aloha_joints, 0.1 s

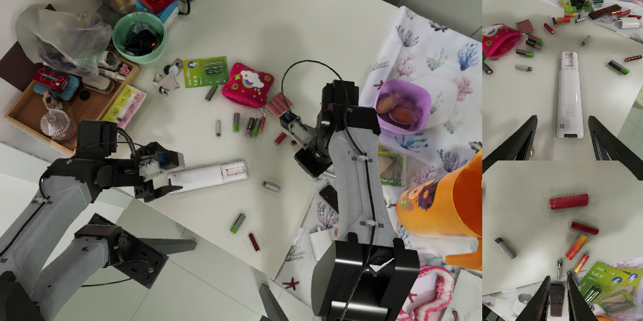R joints 22 128 106 -69 -3 -49, 394 -58 54, -3 5 -100, 95 -32 -4, 25. L joints 26 63 24 -35 44 70, 214 205 62, 49 -54 -69, -76 -65 -3, 73. Camera 155 -8 758, 22 13 -97, 49 -87 0
[0.451, 1.097, 0.413, -0.606, 0.771, 1.214, 0.79, 0.389, 2.226, 1.853, -1.202, -0.050, -0.853, 0.28]

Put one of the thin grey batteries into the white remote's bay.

[0.447, 1.120, 0.387, -0.599, 0.768, 1.207, 0.78, 0.390, 2.211, 1.826, -1.208, -0.004, -0.832, 0.26]
